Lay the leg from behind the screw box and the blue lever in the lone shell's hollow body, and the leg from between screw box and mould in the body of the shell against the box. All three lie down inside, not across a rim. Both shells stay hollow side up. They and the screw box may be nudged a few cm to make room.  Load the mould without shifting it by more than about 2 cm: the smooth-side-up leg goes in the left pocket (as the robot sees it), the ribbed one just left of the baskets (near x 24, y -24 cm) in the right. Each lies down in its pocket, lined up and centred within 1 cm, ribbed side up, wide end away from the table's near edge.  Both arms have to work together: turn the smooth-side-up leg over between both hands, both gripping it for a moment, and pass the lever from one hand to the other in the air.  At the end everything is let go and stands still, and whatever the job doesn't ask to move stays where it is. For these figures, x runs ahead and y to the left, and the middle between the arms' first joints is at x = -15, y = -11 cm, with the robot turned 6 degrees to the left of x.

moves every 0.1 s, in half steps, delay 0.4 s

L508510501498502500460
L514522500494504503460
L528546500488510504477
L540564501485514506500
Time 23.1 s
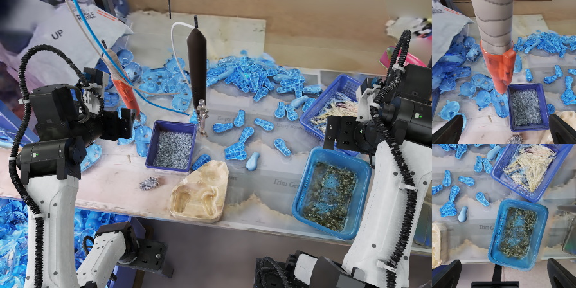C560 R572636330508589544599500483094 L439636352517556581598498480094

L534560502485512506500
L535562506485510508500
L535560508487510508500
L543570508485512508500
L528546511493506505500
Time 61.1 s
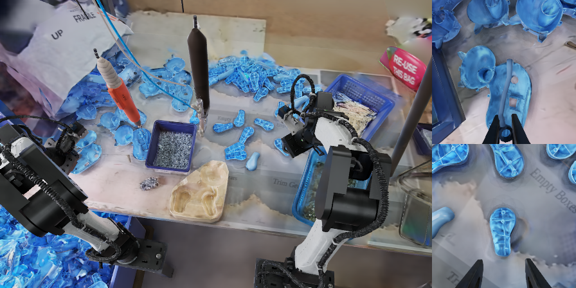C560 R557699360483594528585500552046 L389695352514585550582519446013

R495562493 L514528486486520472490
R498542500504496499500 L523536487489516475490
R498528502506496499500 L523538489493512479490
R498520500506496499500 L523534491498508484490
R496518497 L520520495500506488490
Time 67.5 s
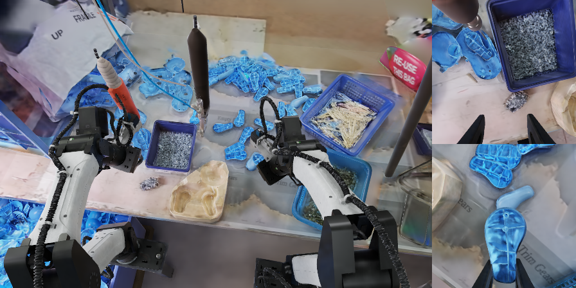C560 R534692335480594526582501557023 L441680341519591537593495463046

R460468453504510498490 L537466556501478508500
R460470453501514496490 L524470576499476510500
R466472456501514496490 L516472577501478510500
R469476462499518496490 L517472583499484510500
R471480465497524494490 L513472587499486510500
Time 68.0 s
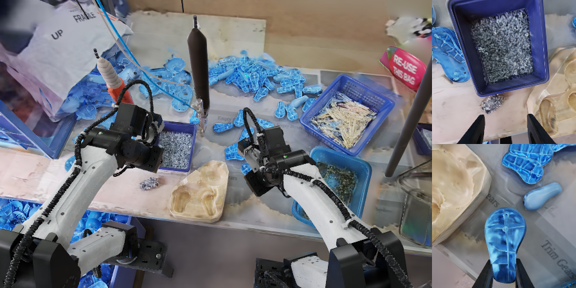C560 R525690327480594526581502558023 L455680341517593531594494467046

R467482466497524492490 L512474593499488510500
R464482472493528493490 L514478593497490510500
R463484481491532491490 L516480589497490510500
R462480491493534491490 L515480583497490510500
R455476492493536491490 L519486580499490510500
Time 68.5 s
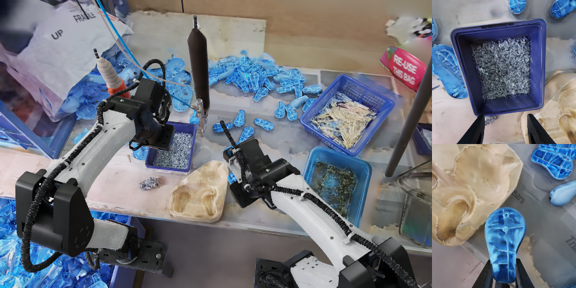C560 R515689318481595523582502557023 L460679355512596525597495475046

R452476490493536491490 L522488578501490510500
R459478491493534491490 L523490570503490510500
R462480491493534491490 L527492571505490509500
R464478491493532491490 L532494573507490509500
R468478490495528493490 L529494571509490507500
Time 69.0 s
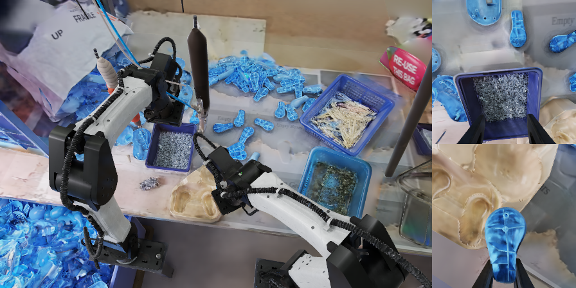C560 R505692312489598516588502547023 L466679372510597521598495479046

R477476493497524492490 L531500571509488507500
R483476494499520494490 L532502573509488509500
R488476498499516494490 L527500567511488509500
R494474499501512496490 L522518562511490509500
R498474500503510496490 L515528553513490508500
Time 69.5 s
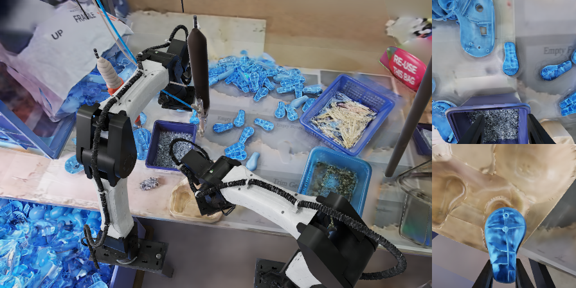C560 R497693310495600509594502534023 L473681386509597521598495481046

R498472500504506498490 L513528553513490508500
R498472500504504498490 L512528549517492506500
R498472502504504498490 L513520551521492505500
R498478502504504498490 L510516549523494503500
R504486501 L505522542521494505500
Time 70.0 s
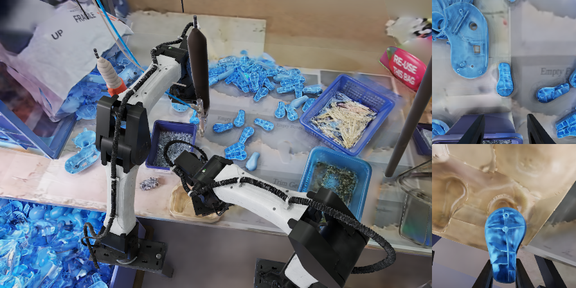C560 R495693309497600506596501527023 L478687394507597521599496485046

R506494501 L504526534517494506500
R504496501 L504522534515494506500
R500496502 L504516534515494506500
R498496502 L504518532515494506500
R496496502 L502520530515494506500
